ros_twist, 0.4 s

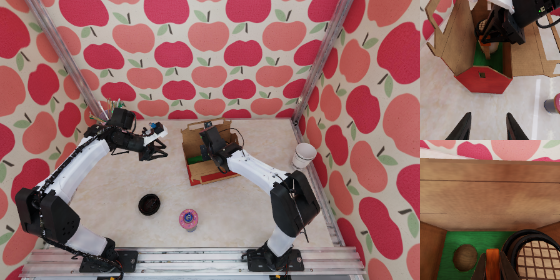R 399 -74 176, 71 17 -68, 25 -97 2, 14. L 331 105 247, 21 -74 -64, -96 -27 0, 37. Camera -139 -82 861, 65 1 -76, -1 -100 -2

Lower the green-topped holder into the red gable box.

right_twist: {linear: {x: 0.000, y: 0.000, z: -0.031}, angular: {x: 0.01, y: -0.01, z: 0.00}}
right_gripper: {position: 0.000}
left_twist: {linear: {x: 0.000, y: 0.000, z: 0.000}, angular: {x: 0.00, y: 0.00, z: 0.00}}
left_gripper: {position: 0.036}
